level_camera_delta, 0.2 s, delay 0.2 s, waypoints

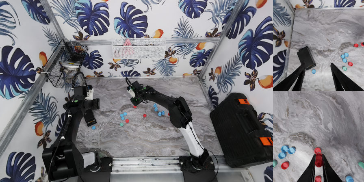R -26 810 553, -29 90 33, 74 0 67, 17. L -299 689 457, -2 81 59, 100 1 2, 66. Camera 881, -1 77 63, 100 2 0

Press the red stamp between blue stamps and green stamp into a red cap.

R497513499500500500493 L500503500499500499499
